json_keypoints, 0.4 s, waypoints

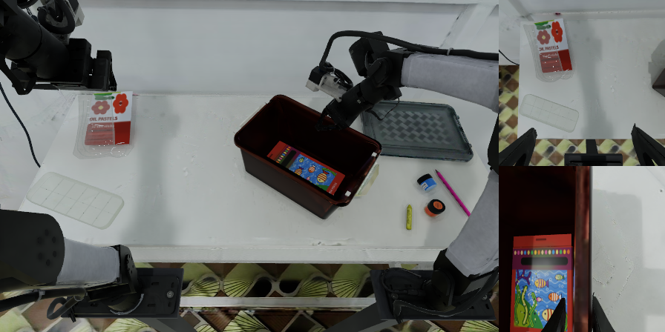R 382 -112 112, 18 49 -85, 80 -58 -16, 22. L 267 350 320, 48 0 -88, -2 -100 -1, 92. Camera -130 75 654, 58 -1 -82, 0 -100 2
{"right": {"points": [360.1, -169.9, 214.5, 365.3, -99.5, 115.2, 399.0, -123.8, 108.6]}, "left": {"points": [210.1, 350.2, 425.9, 266.4, 293.9, 320.2, 268.4, 405.7, 320.8]}}

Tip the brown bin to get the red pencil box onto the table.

{"right": {"points": [356.1, -170.3, 214.1, 370.3, -108.4, 111.8, 386.2, -120.1, 108.9]}, "left": {"points": [210.1, 350.2, 426.1, 266.5, 293.9, 320.4, 268.3, 405.7, 320.9]}}
